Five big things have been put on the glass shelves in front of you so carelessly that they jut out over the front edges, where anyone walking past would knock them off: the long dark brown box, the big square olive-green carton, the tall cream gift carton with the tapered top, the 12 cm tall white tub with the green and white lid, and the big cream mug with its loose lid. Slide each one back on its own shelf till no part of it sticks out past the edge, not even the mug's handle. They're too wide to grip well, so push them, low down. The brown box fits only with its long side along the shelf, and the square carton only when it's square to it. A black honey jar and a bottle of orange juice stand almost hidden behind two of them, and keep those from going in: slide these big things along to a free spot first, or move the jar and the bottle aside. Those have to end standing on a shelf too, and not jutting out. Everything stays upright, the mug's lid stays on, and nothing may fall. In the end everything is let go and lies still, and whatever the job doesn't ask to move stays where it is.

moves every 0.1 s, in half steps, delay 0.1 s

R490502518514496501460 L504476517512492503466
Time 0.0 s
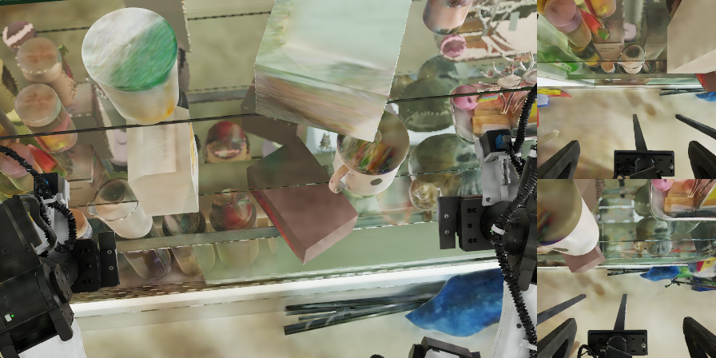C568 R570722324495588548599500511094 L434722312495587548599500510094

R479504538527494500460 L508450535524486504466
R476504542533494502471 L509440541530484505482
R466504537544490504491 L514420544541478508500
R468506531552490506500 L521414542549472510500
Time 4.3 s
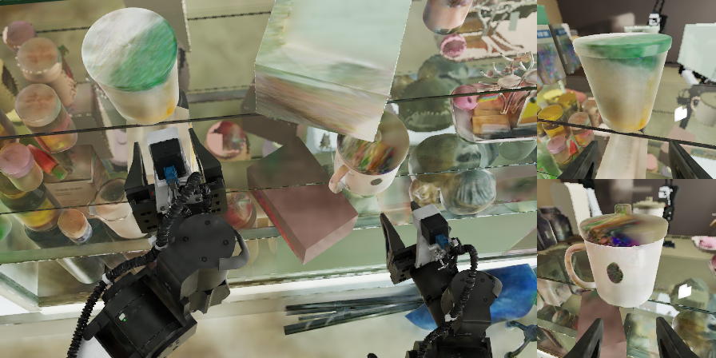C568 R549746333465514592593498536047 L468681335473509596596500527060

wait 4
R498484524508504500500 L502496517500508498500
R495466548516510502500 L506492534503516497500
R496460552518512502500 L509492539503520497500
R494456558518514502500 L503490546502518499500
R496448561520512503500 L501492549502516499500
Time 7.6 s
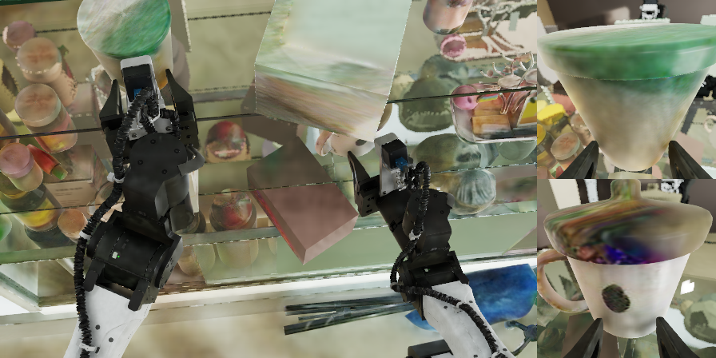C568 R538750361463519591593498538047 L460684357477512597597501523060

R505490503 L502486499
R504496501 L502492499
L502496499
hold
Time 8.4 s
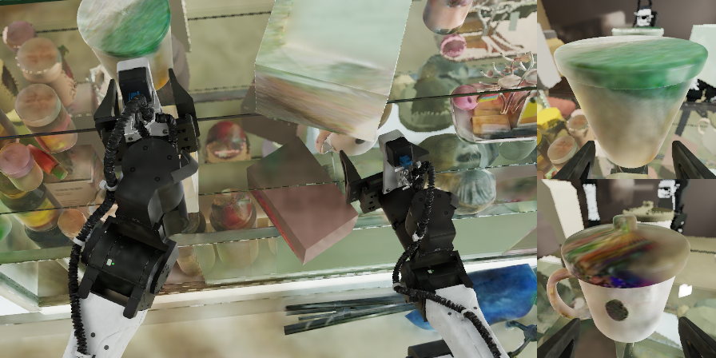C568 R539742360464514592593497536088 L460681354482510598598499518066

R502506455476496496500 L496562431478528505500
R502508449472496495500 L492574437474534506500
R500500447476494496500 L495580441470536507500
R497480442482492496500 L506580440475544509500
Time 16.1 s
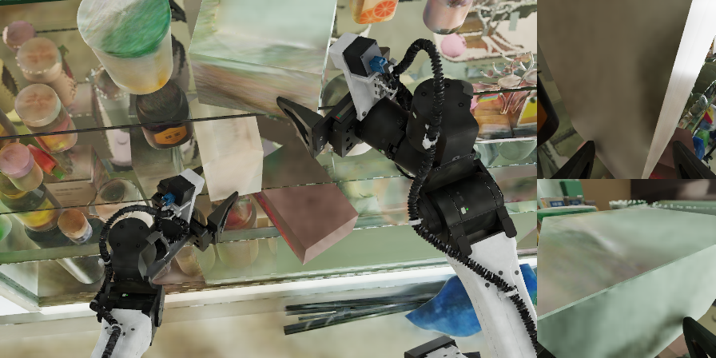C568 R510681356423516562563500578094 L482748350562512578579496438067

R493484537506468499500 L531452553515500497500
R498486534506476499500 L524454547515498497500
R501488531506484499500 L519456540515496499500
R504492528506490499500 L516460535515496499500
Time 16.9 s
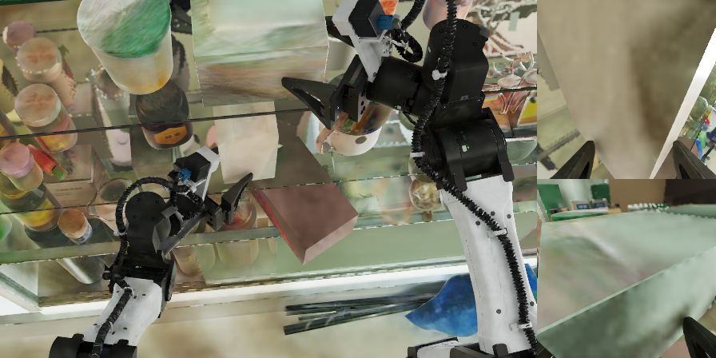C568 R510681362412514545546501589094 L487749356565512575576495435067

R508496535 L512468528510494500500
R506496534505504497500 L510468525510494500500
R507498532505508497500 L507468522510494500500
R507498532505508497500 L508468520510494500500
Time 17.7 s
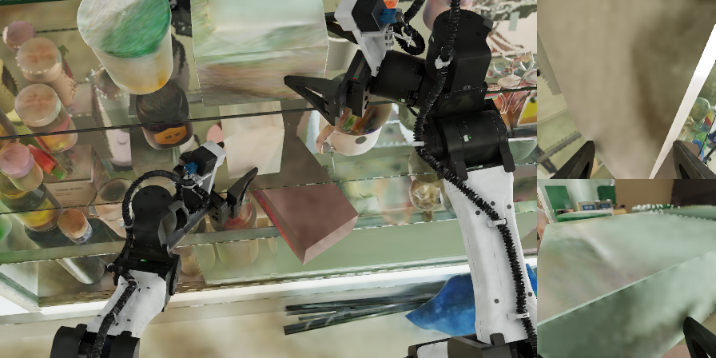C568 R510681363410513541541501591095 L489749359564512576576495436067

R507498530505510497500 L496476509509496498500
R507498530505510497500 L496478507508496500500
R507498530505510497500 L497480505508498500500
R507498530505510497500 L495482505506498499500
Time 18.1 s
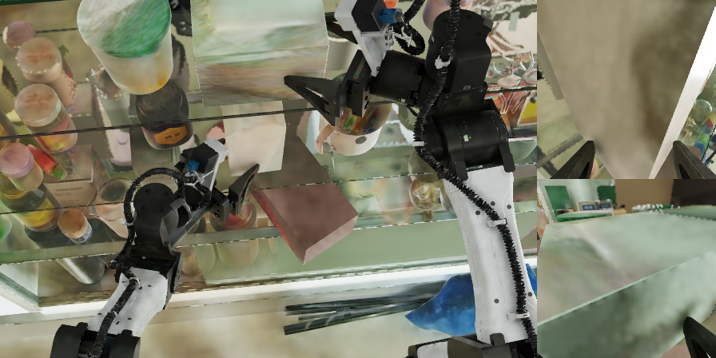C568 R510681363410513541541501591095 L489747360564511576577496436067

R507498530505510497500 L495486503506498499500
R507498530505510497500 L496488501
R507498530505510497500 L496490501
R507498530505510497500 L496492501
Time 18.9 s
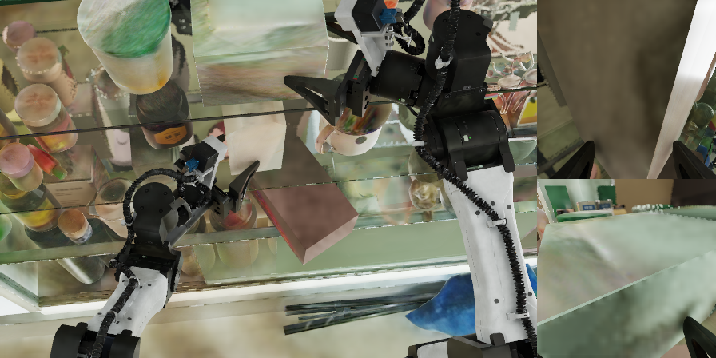C568 R510681363410513541541501591095 L489745360564509576577498436067

R507498530505510497500
R507498530505510497500
R507498530505510497500
R507498530505510497500 L500504498
R524504512499518496500 L490518473488498505526
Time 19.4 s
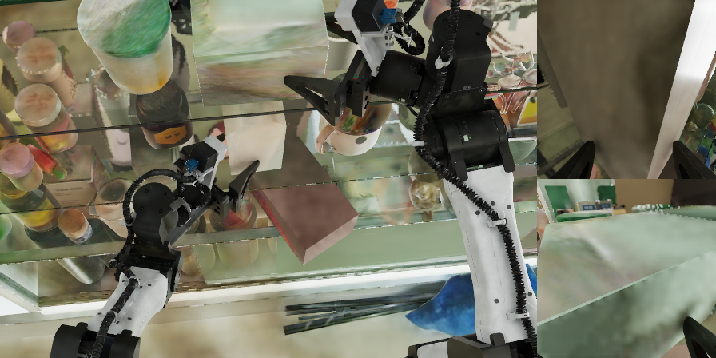C568 R510681363410513541541501591095 L489745360564508577577498436067

R541510491496526493500 L479530448479494509526
R558518473490534491500 L473550422468496513514
R559518469490536491500 L477582425461498516500
R559510460490534491500 L480606419451496517500
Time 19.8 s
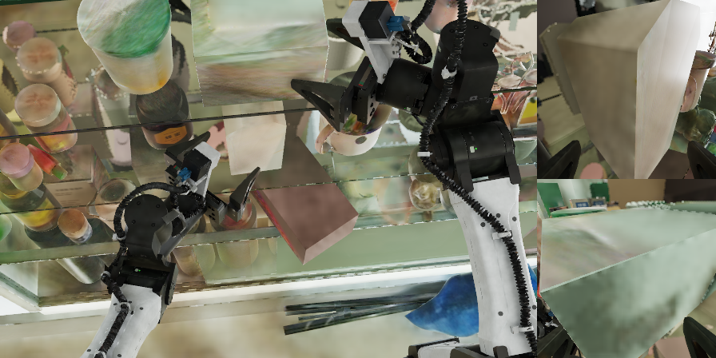C568 R514682361413515548548501588095 L486737354560505580580502440093

R557508458489532493500 L482614411446494520500
R565512458487534493500 L482604395446494520500
R551514467489528495500 L489596415453498518500
R552504461491528496500 L499614426451496517500
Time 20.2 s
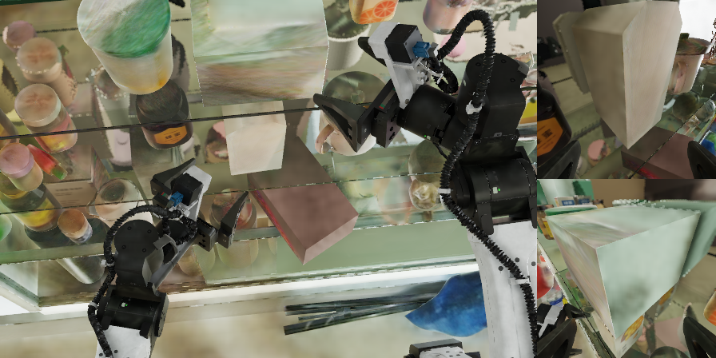C568 R522680354421517559560500580095 L481737344554513583584502445093

R558498454493532496500 L504632431446494518500
R561494453493532496500 L504626429451494517500
R565488441497534497500 L508610448464492514500
R568486440497534497500 L513608470471490512500
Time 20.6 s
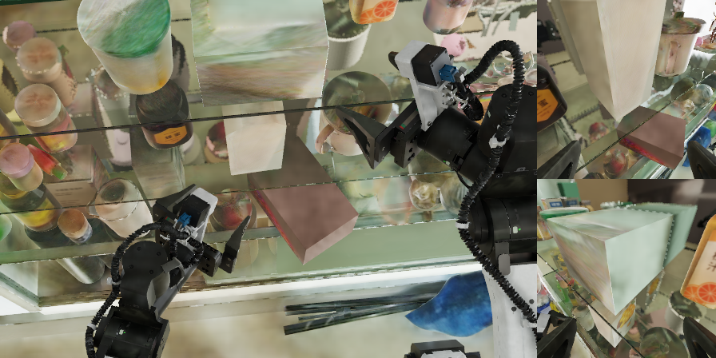C568 R529678348429517568569498572095 L482742336550523583586502448093

R562490447494532499500 L517608481471490510500
R561490449494532499500 L518614494474490506500
R563488451494534499500 L520620503476488505500
R558488454496532499500 L519618505477492503500
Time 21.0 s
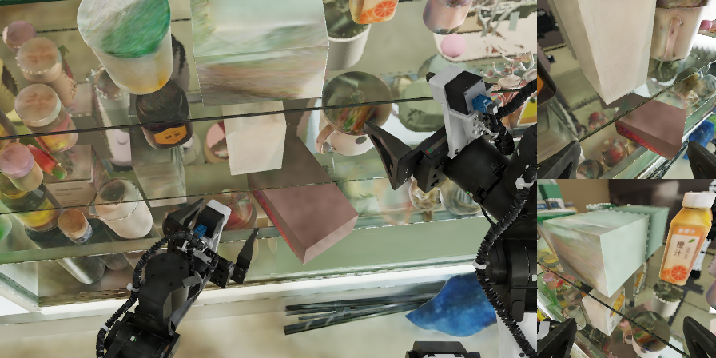C568 R539675341442518579580497559095 L486753335544531584588502453093

R538490462496522499500 L518614502477492503500
R519496474496512501500 L516602502481492502500
R508498483496508501500 L522606501481494502500
R507500487496506501500 L514586493484496500500
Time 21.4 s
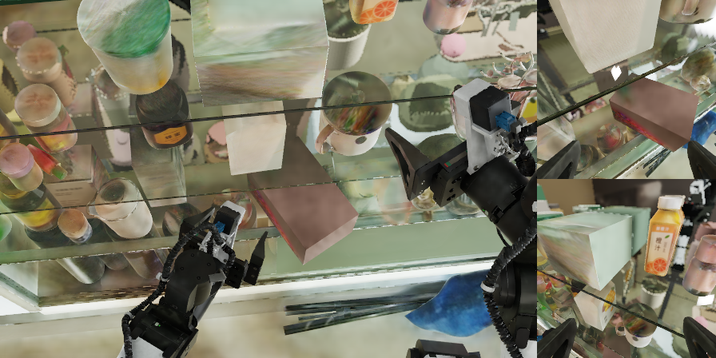C568 R543674338447518583584497554095 L489767337539540583590501457093

R507500487496506499500 L515584497485496501500
R507498487498506500500 L520582503488496497500
R505496489 L524600502484498500500
R504496491 L515606495481498502500
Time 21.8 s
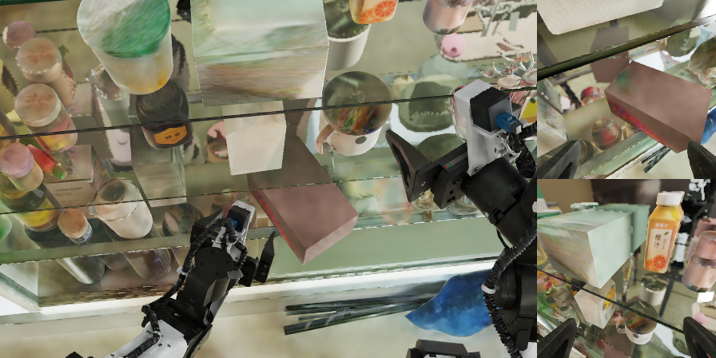C568 R544675337449519584585498553095 L492781340534547581592500461093

R504496493 L512594495484498500500
R501496496 L510598494482498500500
L509582490484498500500
L507574487485500501500
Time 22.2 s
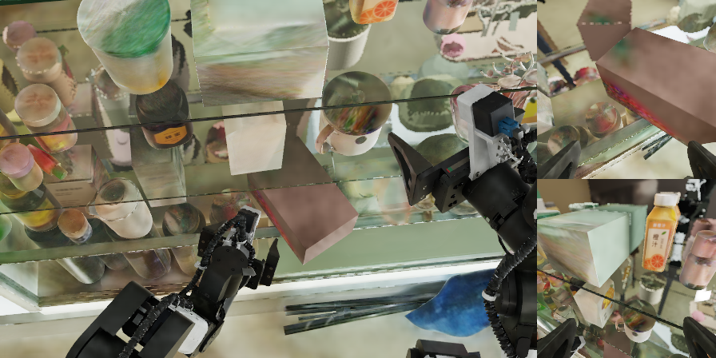C568 R544674336450519584586498551094 L492794341531553579593500464093

L507562487487500501500
L504568484485500503500
L501566478483502504500
L499560477483502504500
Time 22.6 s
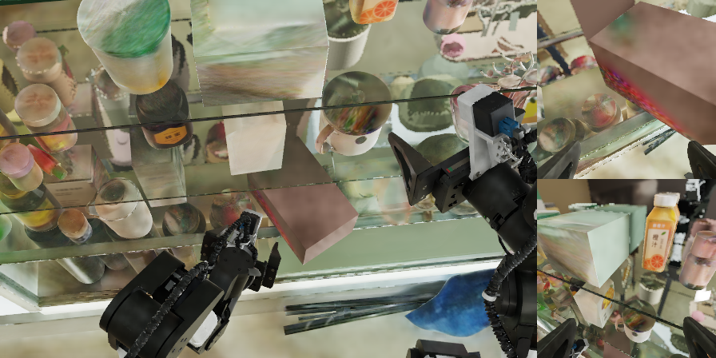C568 R544674336450519584586498551094 L492802341528556578594500466093

L500556475483502504500
L498554475483502504500
L498550473483504504500
L497548470485504505500
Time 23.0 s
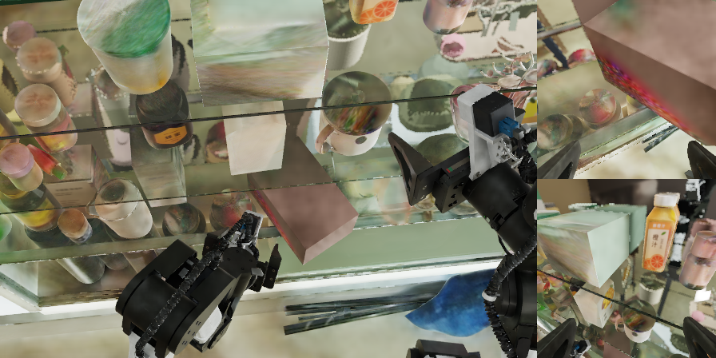C568 R544674336450519584586498551094 L492806342527558577594500467093

L497548470485504503500
L495552470485504503500
L497552470485504503500
L496544472487504503500
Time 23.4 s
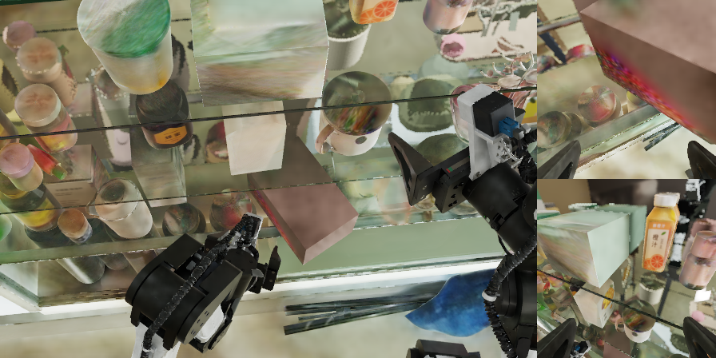C568 R544674336450519584586498551094 L492808341527559577594500467093

L498536473487504503500
L498532473487504503500
L496532472487504503500
L497534470485506503500
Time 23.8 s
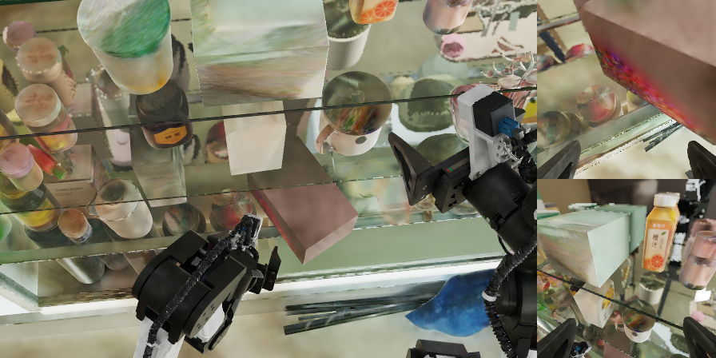C568 R544674336450519584586498551094 L492809342527558577594500467093

L497536469485506503500
L497534470485506503500
L498526473487506503500
L499516479491504502500
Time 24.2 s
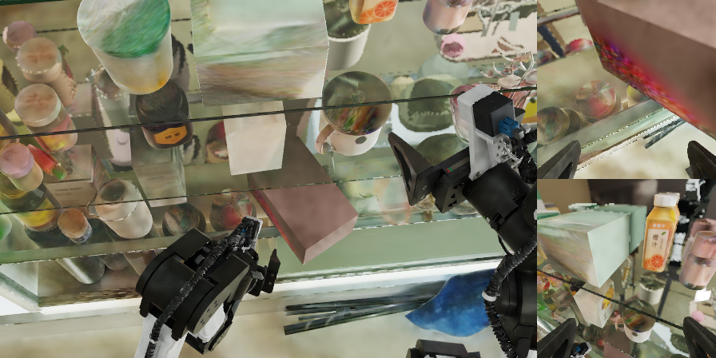C568 R544674336450519584586498551094 L492811341526560576594500467093

L498514481491504502500
L495512486493502503500
L496510491495500503500
L495508495
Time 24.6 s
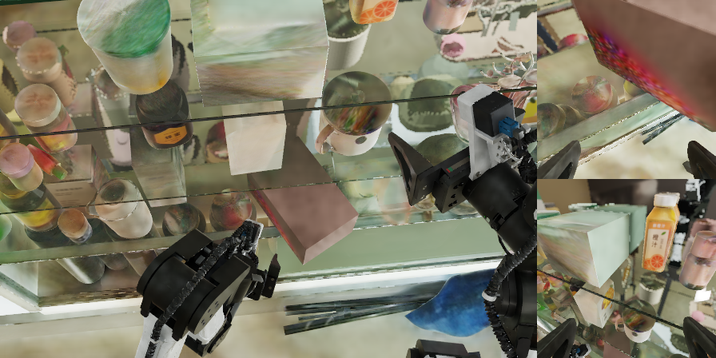C568 R544674336450519584586498551094 L492812339528562574594499465093

L497506497
L497504497
L496502499
hold
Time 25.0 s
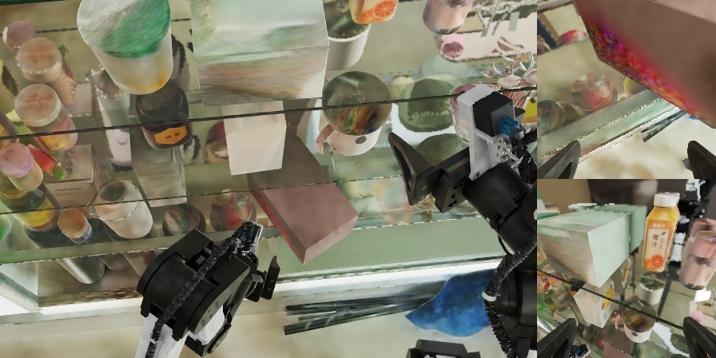C568 R544674336450519584586498551094 L492813338527563573594499466093

hold
hold
L513506513497496503500
L525512526492494506500
L542506539497488505500
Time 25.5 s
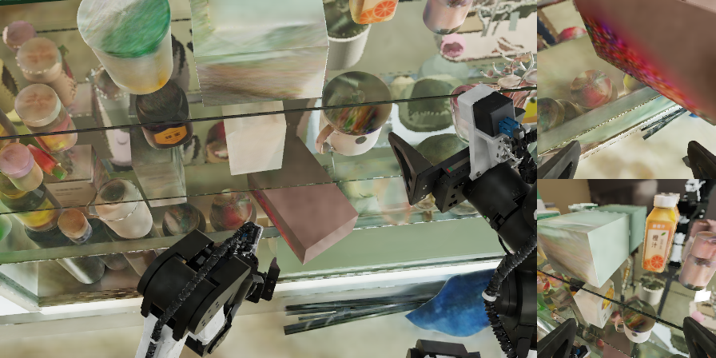C568 R544674336450519585586498551094 L492814338527565571594499465093

L545498546501484504500
L544498533501478506500
L537502525501474506500
L539502519501472506500
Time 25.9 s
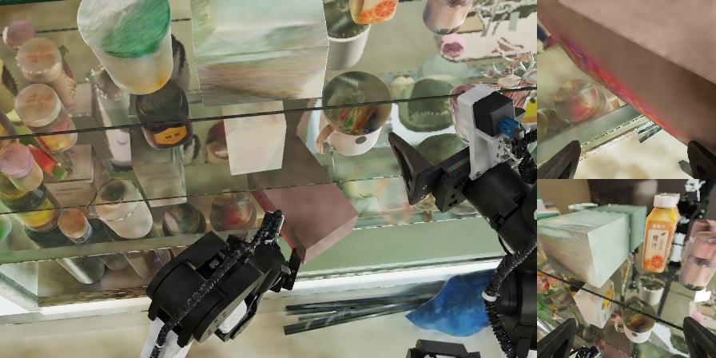C568 R544674336450519585586498551094 L502814342524566571595500468093

L544498521503470505500
L549492528505470503500
L552490531508470502500
L549488536508468502500
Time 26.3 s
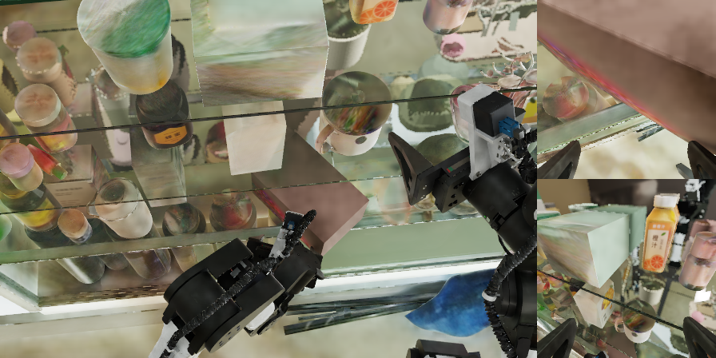C568 R544674336450519585586498551094 L510816343515568572597503477093

L546486540508468500500
L544484547510466500500
L541482551510466500500
L542480557512468501500
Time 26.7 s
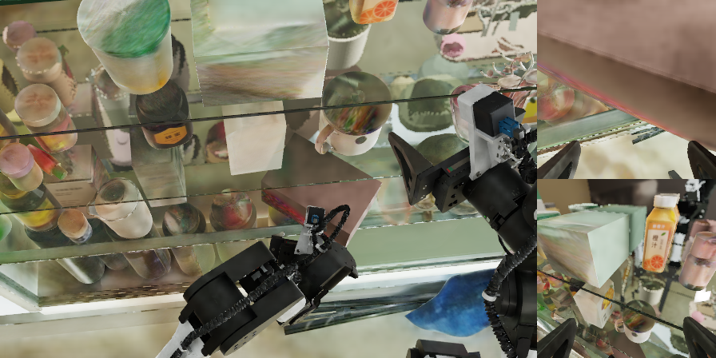C568 R544674336450519585586498551094 L521817347507568573599504487093

L540476559513468499500
L521478548513474499500
L516478547512476501500
L514480546512476501500
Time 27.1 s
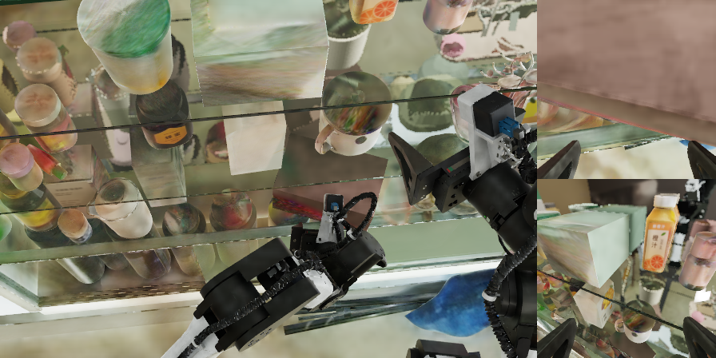C568 R544674336450519585586498551094 L528816351502567574600502495093

L519480550512478501500
L511480542512480501500
L506480536512482501500
L504482534510484500500
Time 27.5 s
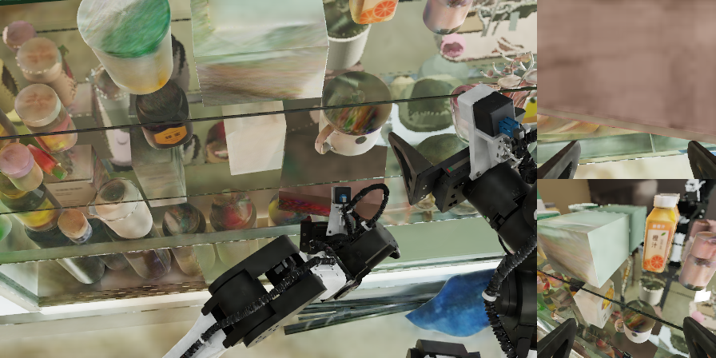C568 R544674336450519585586498551094 L531816355499567575600501501093

L506482536510484500500
L506482536510486500500
L506482536512486501500
L506482536512486501500
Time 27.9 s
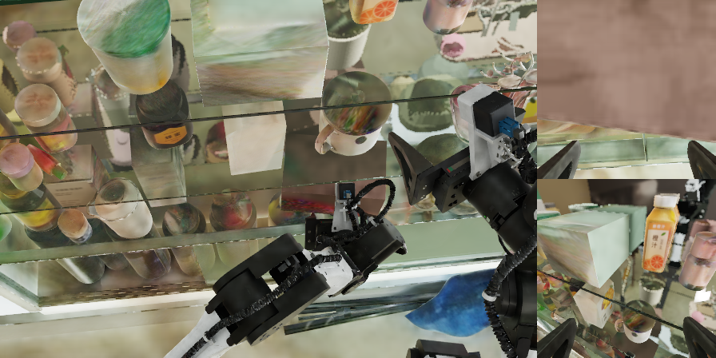C568 R544674336450519585586498551094 L533816357497567575600500504093

L504482536512486501500
L499480531510488502500
L495480528510488502500
L494482525510490502500
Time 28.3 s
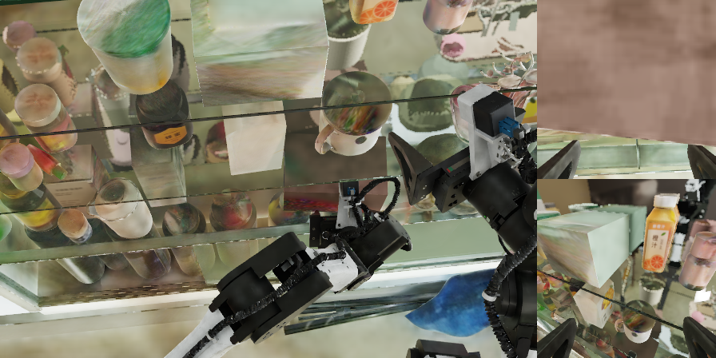C568 R544674336450519585586498551094 L535816359496567575600500505093

L494482523512490503500
L494482523512490501500
L494482523512490501500
L493484521510492500500
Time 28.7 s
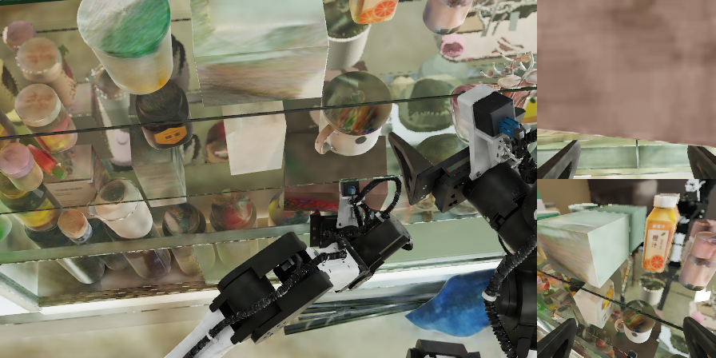C568 R544674336450519585586498551094 L535815359495566575600500506093

L494486517508494502500
L495490513506496501500
L496492509
L495498505
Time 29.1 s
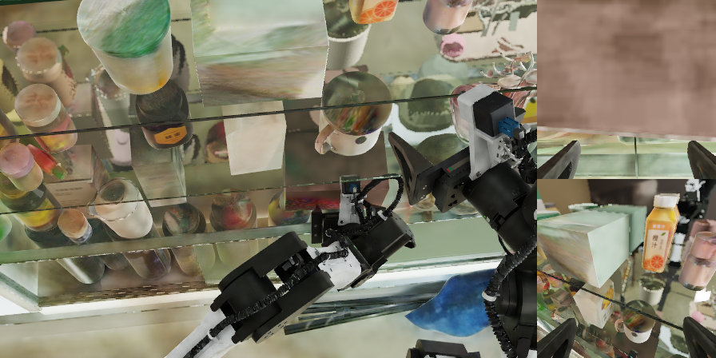C568 R544674336450519585586498551094 L535814361493563577600501509093

L495500503
L497500503
L497500503
L497500503
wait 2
L492500473500498502500
L485502443499494504500
L482502430499494504500
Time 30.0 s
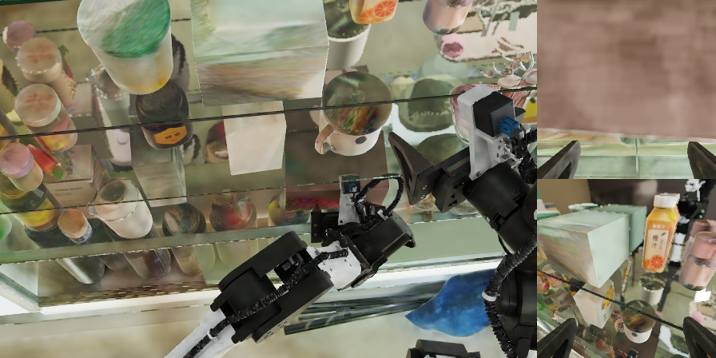C568 R544674336450519585586498551094 L534814361492562578599501510093

L488498413
L508486405
L520476408496506499500
L516470432496506499500
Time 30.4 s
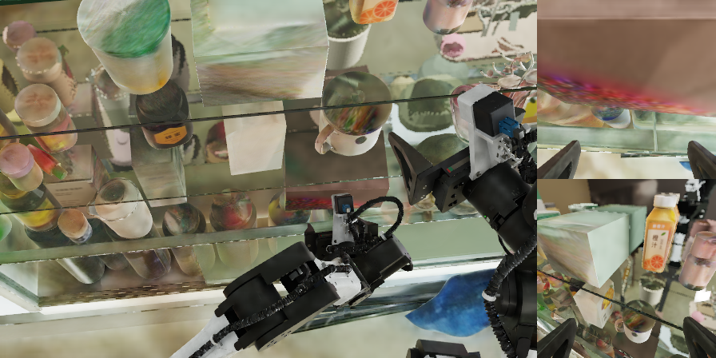C568 R544674336450519585586498551094 L532817350488561578599503514093

L513470444497506497500
L509474447496504499500
L509478443496506501500
L514480442496508501500
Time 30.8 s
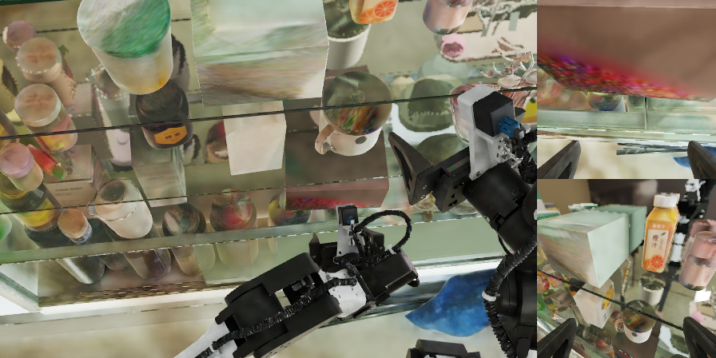C568 R544674336450519585586498551094 L534815346489561579599500514093

L513480446496508501500
L510478451496508501500
L507478452494506501500
L507478452494508501500
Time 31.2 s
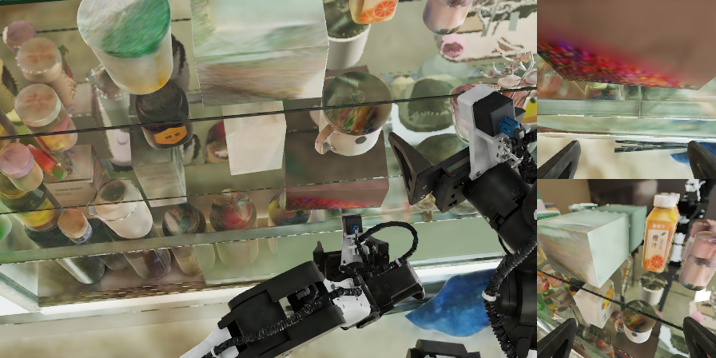C568 R544674336450519585586498551094 L535815343490561579599499513093

L507478454495508503500
L506480458495508503500
L502482464495506503500
L502482467495506503500
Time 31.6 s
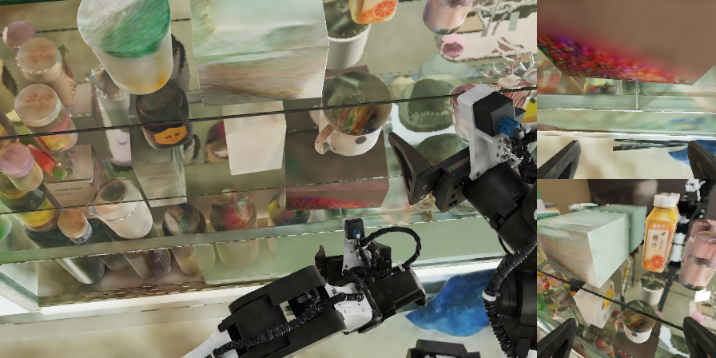C568 R544674336450519585586498551094 L536814341491560579599498513093

L501482469495506505500
L501482469495508505500
L503484472495506503500
L500492482495504503500
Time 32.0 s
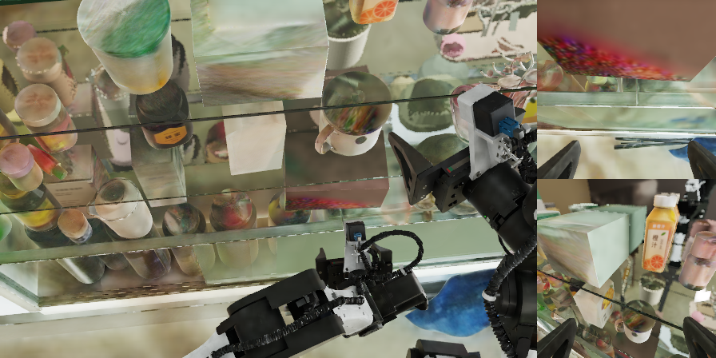C568 R544674336450519585586498551094 L537812339492561579599499511093

L498502491
L495508495
L499506498
L500506498
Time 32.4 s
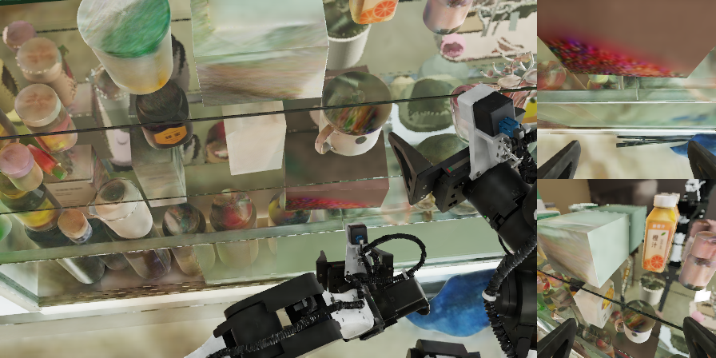C568 R544674336450519585586498551094 L536811338491561579599501511093

L502506499
L502504500
L502504500
hold
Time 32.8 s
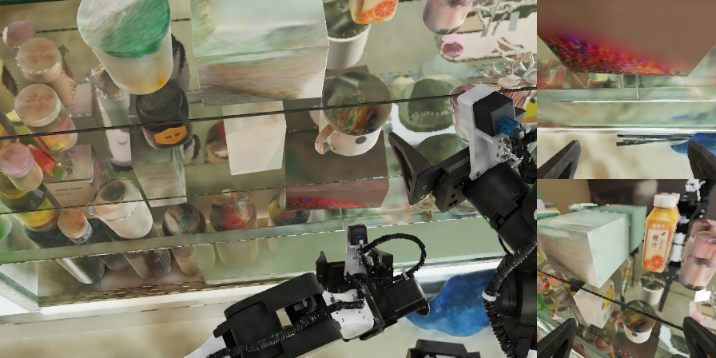C568 R544674336450519585586498551094 L537811337492562578599500510093

hold
hold
hold
hold
